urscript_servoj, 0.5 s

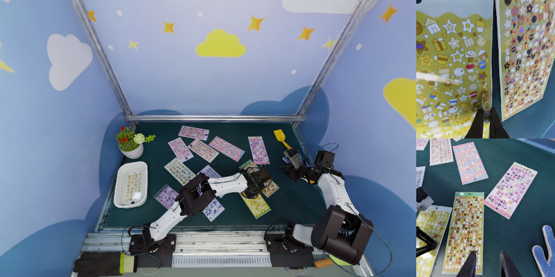R joints -26 73 49 -38 -41 -50, 304 -322 151, 61 44 -66, 58 -82 -1, 28. L joints -65 135 105 -36 0 -93, 236 -198 22, 19 -39 -90, 42 -80 43, 8. Camera -123 65 893, 64 -1 -77, 0 -100 1
servoj([-0.4512, 1.2772, 0.8472, -0.6628, -0.7188, -0.8776]) # right
rq_move(178) # right
servoj([-1.1348, 2.3552, 1.8369, -0.6205, 0.0027, -1.6174]) # left
rq_move(232) # left

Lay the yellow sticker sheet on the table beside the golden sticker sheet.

rq_move(179) # right
servoj([-1.1348, 2.3552, 1.8369, -0.6151, 0.0027, -1.6174]) # left
rq_move(195) # left
